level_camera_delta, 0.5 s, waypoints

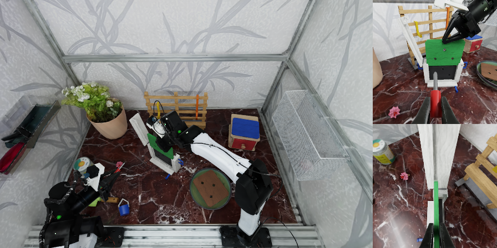R -129 668 454, -59 70 40, 55 0 83, 6. L -287 668 297, 57 21 80, 82 0 -58, 12. Camera 898, -1 78 63, 100 1 0

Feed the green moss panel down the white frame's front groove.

R498519500499500499494 L499500501499500500488
